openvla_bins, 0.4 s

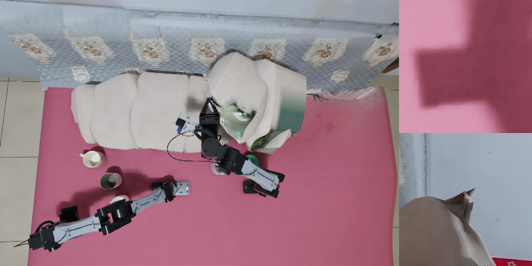R 34 -106 755, 0 -98 19, -4 -19 -98, 24. L -582 405 1038, -17 7 98, -22 -98 3, 92. Camera 1220, 9 -15 -98

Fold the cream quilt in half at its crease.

95 145 133 128 138 107 0 128 128 128 128 128 128 255
